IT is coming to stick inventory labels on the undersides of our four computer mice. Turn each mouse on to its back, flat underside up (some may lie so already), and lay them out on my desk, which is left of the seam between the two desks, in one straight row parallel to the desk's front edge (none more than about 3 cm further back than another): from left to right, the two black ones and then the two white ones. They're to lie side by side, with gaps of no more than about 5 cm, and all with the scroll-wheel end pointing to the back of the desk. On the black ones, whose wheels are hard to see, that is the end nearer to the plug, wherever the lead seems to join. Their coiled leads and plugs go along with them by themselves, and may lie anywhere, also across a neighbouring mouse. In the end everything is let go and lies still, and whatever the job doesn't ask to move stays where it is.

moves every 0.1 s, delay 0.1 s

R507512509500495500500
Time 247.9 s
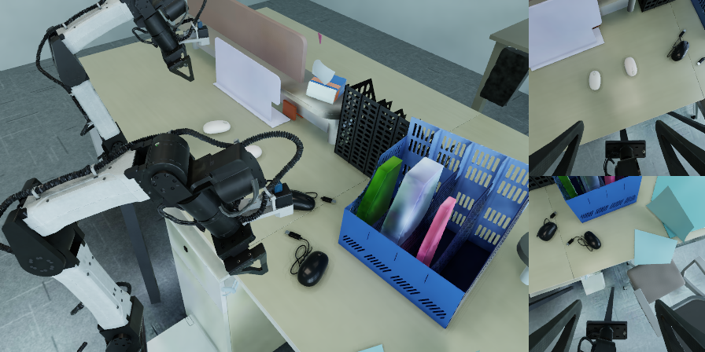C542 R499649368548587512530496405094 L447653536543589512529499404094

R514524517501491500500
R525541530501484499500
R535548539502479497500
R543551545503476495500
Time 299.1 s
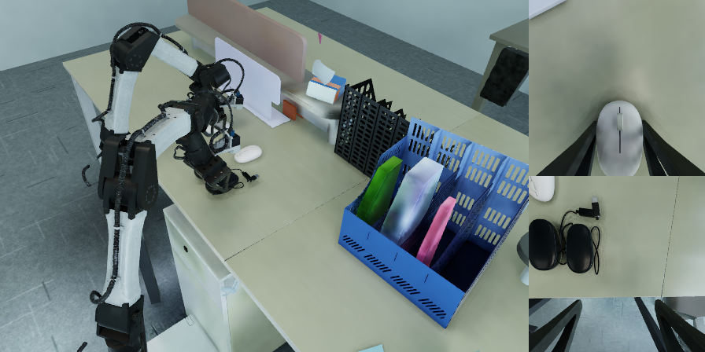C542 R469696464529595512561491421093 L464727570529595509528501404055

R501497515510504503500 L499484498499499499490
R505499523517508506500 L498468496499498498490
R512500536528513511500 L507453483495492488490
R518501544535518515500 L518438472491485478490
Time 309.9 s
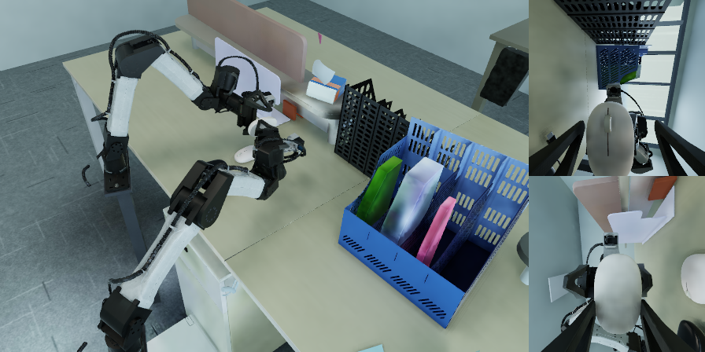C542 R499686512477495597490599503055 L507684517580514441511401492092

R505490496504501499490
R505490496504501499490
R504490496504501499490
R504490496504501499490 L487500510501499501500
R504490496504500499490 L474499520501498502500
R501494489500504498490 L470509522511491507500
R498497482496508497490 L469517522520484512500
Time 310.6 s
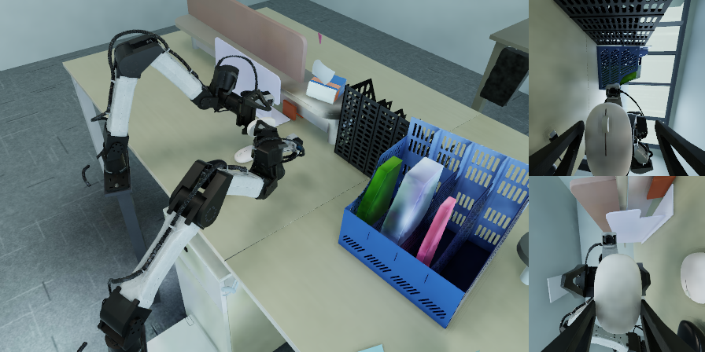C542 R499687513478496597490599502055 L505685519581515443512401491093

R491502469485514493490 L476526512529483517500
R489487461480518486490 L481537507534482522500
R487471459477516478490 L480549503537485528500
R488468462475513473490 L477551503539487530500
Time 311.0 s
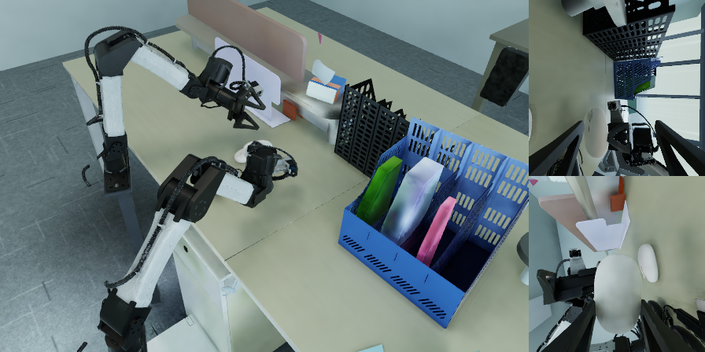C542 R495699503490521597490597478055 L500687523586536463525408469093

R490484462470508473490 L473545509541491530500
R490506458464506476490 L471534513544494528500
R489519455460502478490 L469526516545497527500
R488520453458500479490 L466523516545500528500
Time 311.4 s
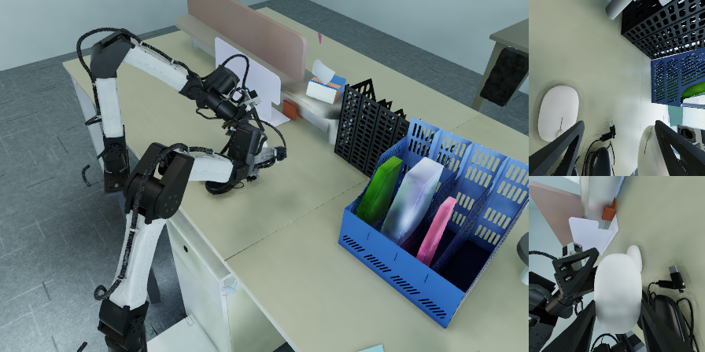C542 R490694494505549587513586451055 L496700521573567487549435442093

R489511455459495479490 L465521518543502528500
R492497459462492478490 L465520520542504528500
R494491462465489478490 L469522520536504525500
R494496461465487480490 L472526520530504522500
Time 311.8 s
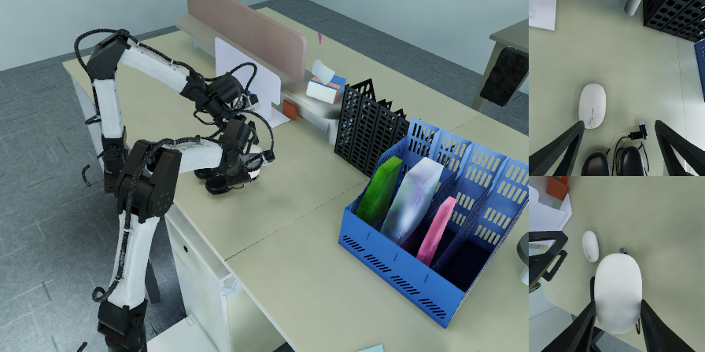C542 R484704484513580559532552421055 L491705522557581514556473422093

R494509460463485482490 L477523517520502517500
R495521461461484484490 L481517514513501513500
R500538468468487489490 L484511510508500510500
R503547474474491492490 L486510507506500508500
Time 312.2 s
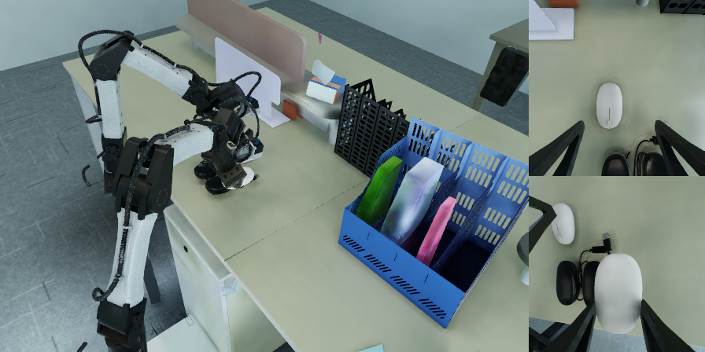C542 R480706476522592532554516417055 L488708525549583527556493417093

R507539482485496496490 L486510505504500508500
R508529491493500497490 L487510504503500508500
R508519495498502498490 L487510503503500508500
R507516498500503498490 L487510503503500507500
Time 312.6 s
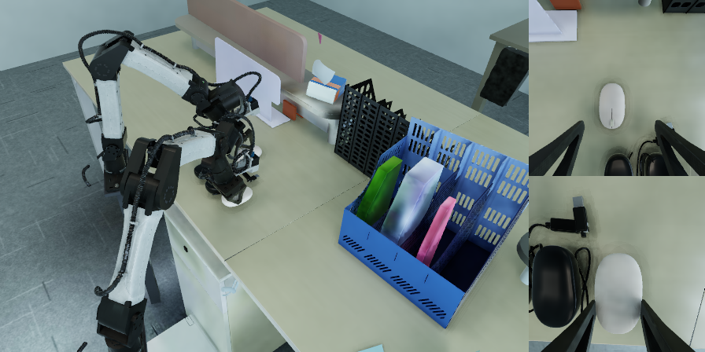C542 R480718471523596517561499421055 L487708526549583528556495418093

R508512500502504499490 L488510503503500507500
R508509501503504499490 L488509503503500507500
R507506502503504499490 L488509503503500507500
R506504502503504499490 L488509503503500507500
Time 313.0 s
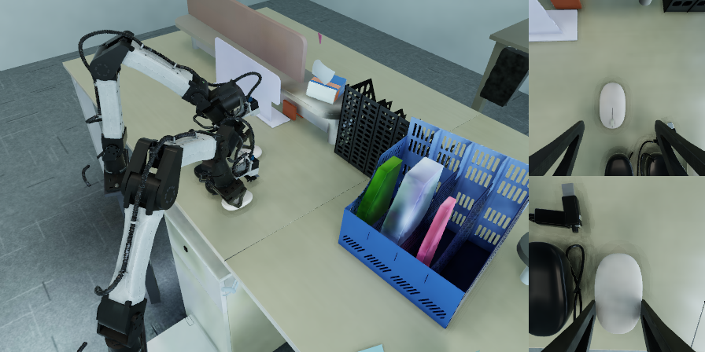C542 R480720470524596515562497422055 L487708526548583529556496418093

R506504502503504499490 L488509503503500507500
R506504502503504499490 L488510503502500507500
R506504502503504499490 L490509503502500506500
R506504502503504499490 L492507502501500505500
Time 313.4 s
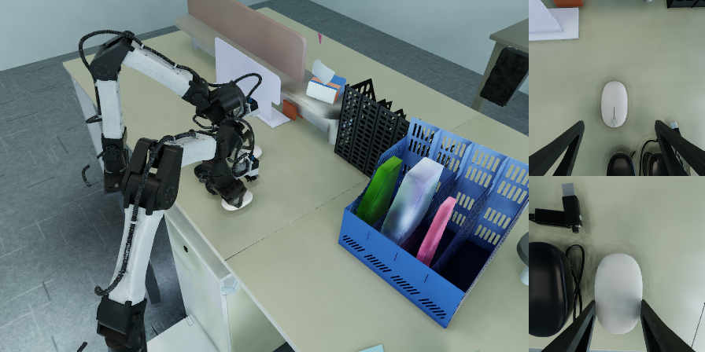C542 R480721471524596516562497422055 L486709526546584530557498418093

R506504501503505499490 L493505502501500503500
R506504501503505499490 L494504502501500503500
R505503501502504499490 L495504502
R505502502502504499490 L495504502
